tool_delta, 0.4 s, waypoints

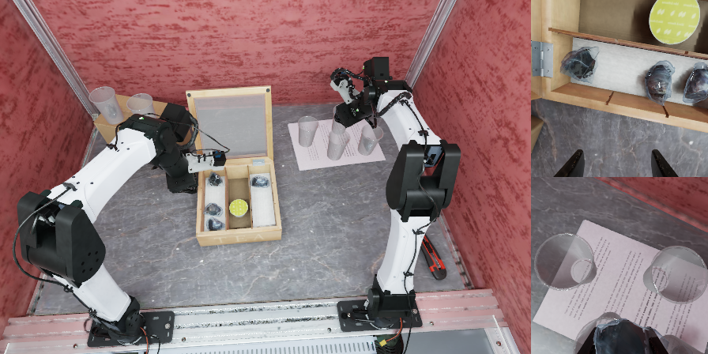R 228 663 661, -27 81 52, 85 -5 52, 32. L -203 677 431, 13 98 13, 25 10 -96, 50. Camera 821, -1 83 55, 100 1 0

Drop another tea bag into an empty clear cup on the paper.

R525542501493513515468 L506536531486490517501
